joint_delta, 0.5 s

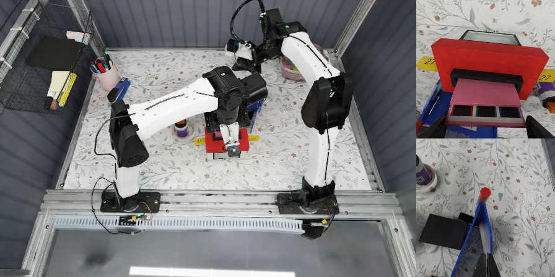R joints 18 122 118 -61 -37 -67, 446 -62 192, 15 68 -71, 98 -2 19, 0. L joints -63 109 110 -83 -9 110, 200 -23 187, 21 -4 -98, -14 99 -7, 77. Camera -196 23 840, 47 2 -88, 1 -100 -1

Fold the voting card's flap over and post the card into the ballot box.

R500501497493500500500 L499527503496498498459
